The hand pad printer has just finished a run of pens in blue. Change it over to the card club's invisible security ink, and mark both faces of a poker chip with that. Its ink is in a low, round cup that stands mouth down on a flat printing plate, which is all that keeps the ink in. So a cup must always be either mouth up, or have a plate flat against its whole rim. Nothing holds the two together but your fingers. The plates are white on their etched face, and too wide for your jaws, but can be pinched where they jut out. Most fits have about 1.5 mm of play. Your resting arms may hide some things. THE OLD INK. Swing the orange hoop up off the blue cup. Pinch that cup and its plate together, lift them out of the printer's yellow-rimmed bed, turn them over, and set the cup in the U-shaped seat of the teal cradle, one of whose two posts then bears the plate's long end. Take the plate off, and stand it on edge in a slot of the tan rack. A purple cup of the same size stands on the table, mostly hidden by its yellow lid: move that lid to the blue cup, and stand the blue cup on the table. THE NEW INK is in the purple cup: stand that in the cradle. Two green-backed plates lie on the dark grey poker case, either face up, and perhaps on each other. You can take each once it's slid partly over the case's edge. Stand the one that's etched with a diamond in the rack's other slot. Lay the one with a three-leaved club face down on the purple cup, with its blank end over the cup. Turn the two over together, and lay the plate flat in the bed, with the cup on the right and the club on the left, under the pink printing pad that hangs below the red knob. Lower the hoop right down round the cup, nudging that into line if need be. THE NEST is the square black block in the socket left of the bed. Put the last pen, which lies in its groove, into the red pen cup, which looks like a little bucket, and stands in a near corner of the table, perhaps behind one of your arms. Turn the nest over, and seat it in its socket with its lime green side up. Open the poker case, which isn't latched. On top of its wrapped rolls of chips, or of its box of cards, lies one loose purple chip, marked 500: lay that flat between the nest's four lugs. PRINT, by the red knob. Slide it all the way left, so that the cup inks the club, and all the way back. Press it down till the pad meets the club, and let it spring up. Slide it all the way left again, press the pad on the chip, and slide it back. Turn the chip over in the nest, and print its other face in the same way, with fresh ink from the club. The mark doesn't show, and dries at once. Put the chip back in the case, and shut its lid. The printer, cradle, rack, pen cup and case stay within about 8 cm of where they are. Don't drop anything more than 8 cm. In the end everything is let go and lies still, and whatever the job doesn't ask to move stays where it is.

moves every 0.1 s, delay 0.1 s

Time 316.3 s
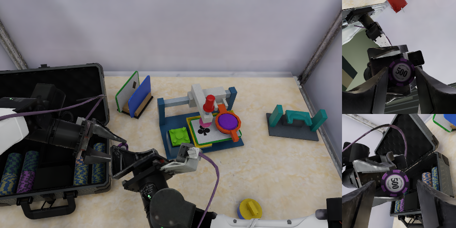C553 R477624316464500593546587518058 L475624316591541500527441576039

R532483472501502490500 L517508515526513504490
R543472489502503482500 L525518521537520507490
R558465519500504467500 L531528528547525510490
R567469537497503453500 L532533532553527511490
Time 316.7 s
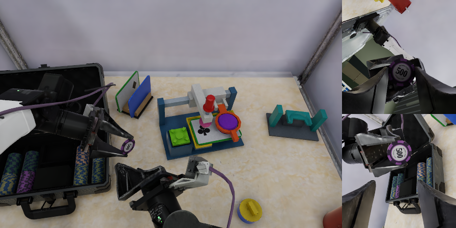C553 R483619307461502592553582520058 L480623319590543498537427557039

R570476550492500443495 L531534534557528511490
R568480549486494439495 L530534536559529511490
R567491542478488439495 L530534538560530510490
R569498537472485441500 L531535539561530510490
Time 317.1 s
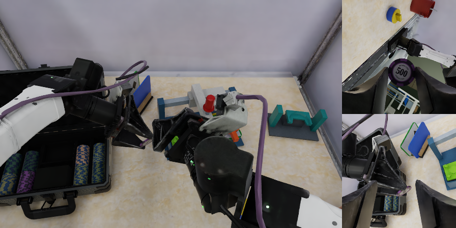C553 R504602326472518594583555514054 L490629327585553498553415504039

R567501532467483448500 L531535540561531510490
R564504528464482454500 L532534541561531510490
R551508514468483466500 L533532544562531509490
R540508503472484475500 L533532546563531509490
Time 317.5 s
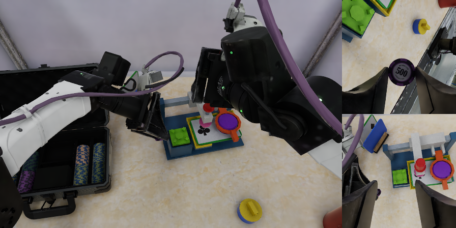C553 R524595344481551584598516512053 L500636335580560502551433446039

R523511488480487485500 L532532545561529509490
R511506485488491491500 L532531545559527508490
R505503487494495496500 L525532540547521506490
R504498493498498498500 L518534533537515504490
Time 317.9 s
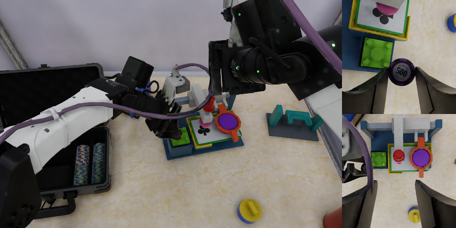C553 R531599344483569570598503521053 L509643344578562511533474409039

R502493498 L509534525523508503490
R502491500 L504535516514504503490
R501491502503500501500 L503528511508502503490
R501493502 L502522508506501502490
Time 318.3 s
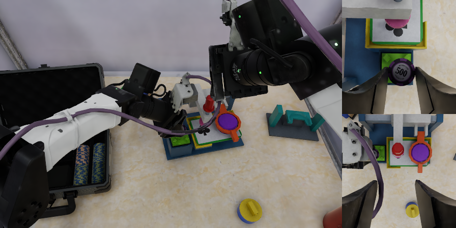C553 R532599343483571568597502522053 L512648349578561516524495403039

R500496502 L502519506504500502490
R500496501 L502519504503500502490
R499496501 L501519503502500502490
R500496502 L501520502
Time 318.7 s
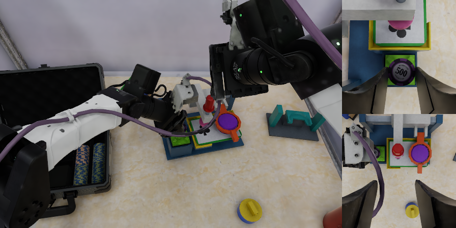C553 R532599343483571568597502523053 L512649351578560518524498403039

R500496502 L501518501
R500496502 L501513501
R499496501 L501505501
R500497501 L501498502
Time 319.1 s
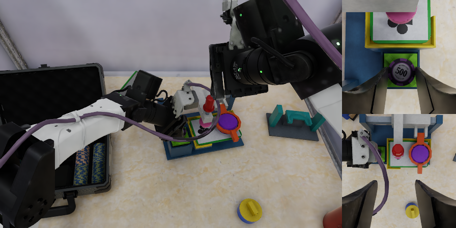C553 R532598343483571569597502523053 L512654351577562518523499403039

R500497500 L500496501
R501498500 L500497500
L500497500
R501499499 L500498500
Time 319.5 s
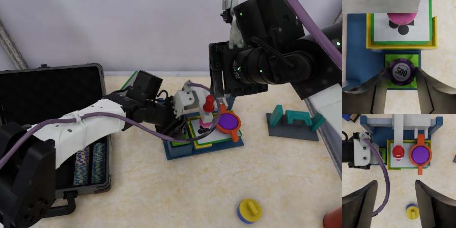C553 R532598343482570569597502523053 L512654351577562518523500403039

L500498500
L500497500
L499498500
L500498500
L500498500
R501502501 L500498500
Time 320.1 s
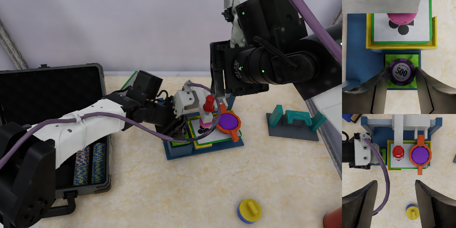C553 R532597343482569570597502523053 L512654351577561519523500403039

R501502501 L500498500
R501502500 L500501499
L500504499
R500502500 L499505499
L499507499
L499510499
L499512498
L499510499
L499508499
L500506500
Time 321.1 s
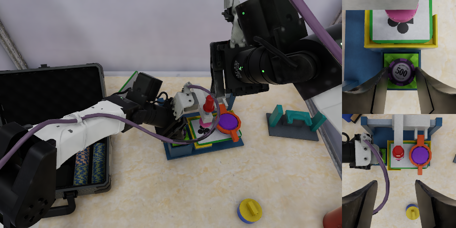C553 R532597343482569570597502523053 L512656351577561519523500403039

L500506500
L499507499
L499507499
L499507499
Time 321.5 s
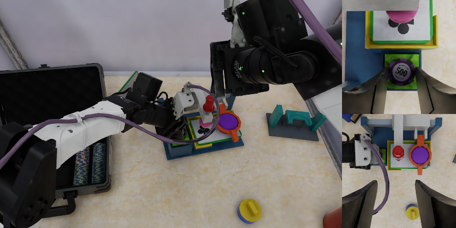C553 R532597343482569570597502523053 L512656351577561519523500403039

L500505499
L500502500
L500502500
L500503500
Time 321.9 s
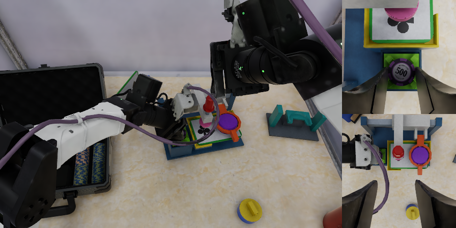C553 R532597343482569570597502523053 L512656351577561519523501403039

L500503499
L500502499
L500501499
hold
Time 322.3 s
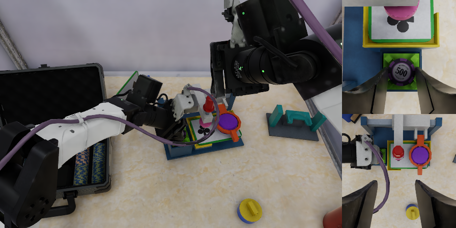C553 R532597343482569570597502523053 L512657351577561519523500403039

hold
L500500500
L500501500
L499504500
L499507500500500499490
L499508500
L500506501
L501504500
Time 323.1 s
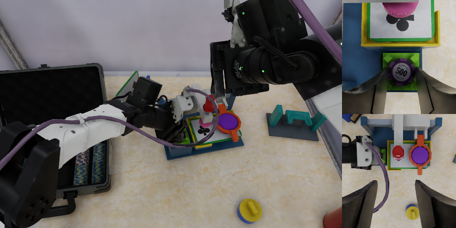C553 R532597343482569570597502523053 L512658351577561519523501403039

L500504499
L500504499
L499504499
L499504499499500500514
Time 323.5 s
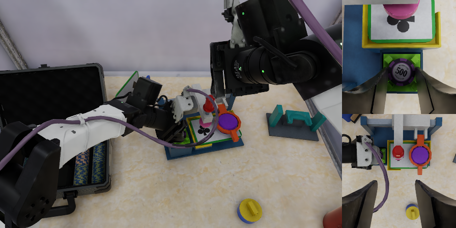C553 R532597343482569570597502523053 L512658351577560519523501403039

L499504499499500500514
L499504498498500500514
L499504497
L499504497
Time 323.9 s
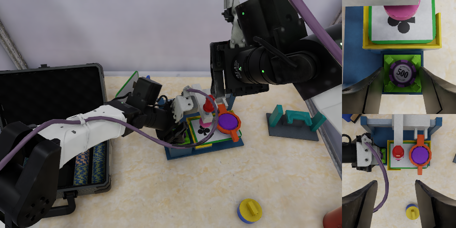C553 R532597343482569570597502523053 L513658351578560519523502403051

L499504497
L499504498
L499503498
L498503498
L498503498
L498503498
L499503498
L499503498
L499503498
L498503498
L498503499
L498503498
L499503498
L499503498
L499503499
L499503499
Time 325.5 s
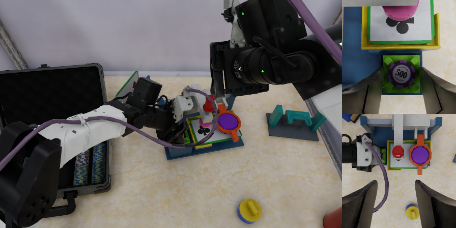C553 R532597343482569570597502523053 L513658351578559519523501403051

L499502499
L499502499
L499502500
L499502499
L499502499
L499502499
L499502500
L499502499
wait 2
L499495499
L499489499
L487477494
L476464489500500501500
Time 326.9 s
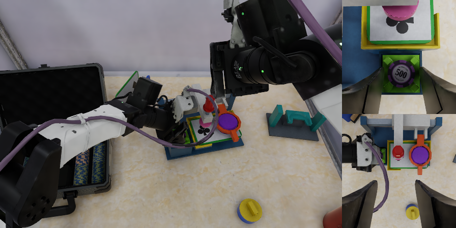C553 R532597343482569570597502523053 L513658351578560518523500403051

R500510502 L451455476
R500520504499501500500 L430447468502499500500
R499536510 L416444460
R497538515503501501500 L419439460506502496500
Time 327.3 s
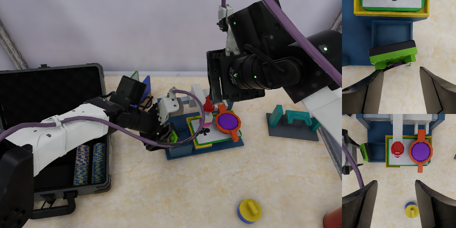C553 R532605343485574566597500523053 L497656342573567515526493404052

R495529523506501504500 L443438475512504492500
R494517528509501505500 L461444484514506491500
R493500529511501506500 L485456494514507492500
R492497526510500506500 L499467500513507493500
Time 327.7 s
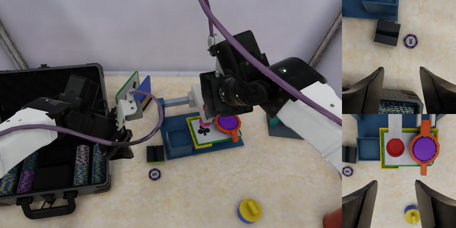C553 R532620346488576563598498521053 L476646331572568514528490405052

R493495518507499505500 L506471506513505493500
R495496513505499503500 L507470509514504493500
R496496509504499503500 L507469512515503493500
R496495507503499503500 L507469513515503493500
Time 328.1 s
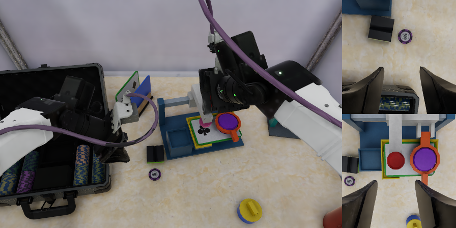C553 R531621350486573567598500520053 L474646329573568511526488404052

R497496506503499502500 L507470513515502493500
R497495505503499502500 L506474513513502494500
R497495505502499502500 L505482512510501496500
R498497503 L503492510506500498500
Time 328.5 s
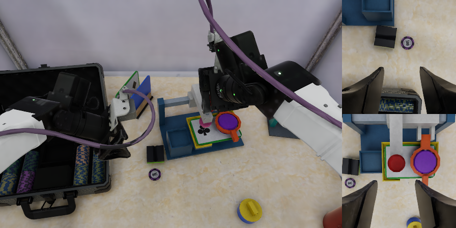C553 R530620351485572568598500521053 L476640330576563515523496403052

R499498501 L501498508503499499500
R499498501 L500500506
L499501503
L499502501
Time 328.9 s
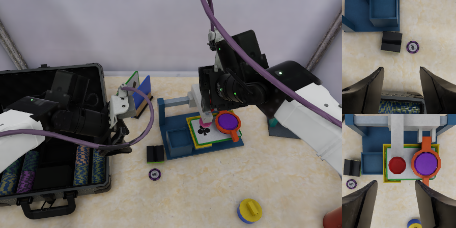C553 R530620351484571568598501521053 L476638332577561518523501403052

L499502500
L500503499
L500502500
L500502500
R500498500 L500502499
R500498500 L500502500
R500497500 L499502500
R500498500 L500502500
R500498500
hold
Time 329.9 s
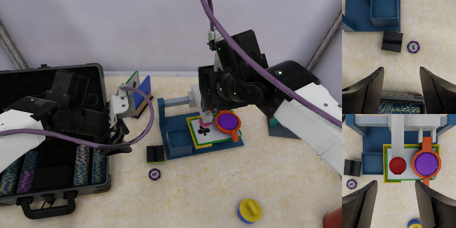C553 R530620352484571568598501521053 L476638332577561518523500403052

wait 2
L492497496
L484495493500500502500
R496498494 L465488484
R492497489 L449479476501502502500
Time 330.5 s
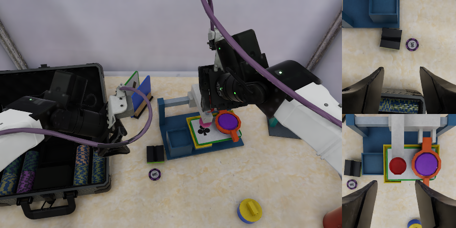C553 R530620352484571569598501521053 L474639331576562518525497403052

R479503479499501500500 L439470468503503500500
R469508470497502501500 L438465462503504499500
R455527465494503501505 L455472462503506498500
R450547465489506501505 L470480464501507497500
